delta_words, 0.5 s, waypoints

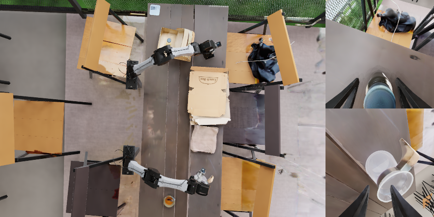R 242 1865 -448, 24 96 -16, 82 -29 -50, 46. L 363 1951 489, 59 79 18, 29 0 -96, 77. Camera 1987, 0 100 3, 100 0 0

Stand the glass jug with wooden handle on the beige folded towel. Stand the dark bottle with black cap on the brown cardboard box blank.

R left 1 down 6 tipaway 0 close 46 L right 5 up 3 tipright 1 close 49
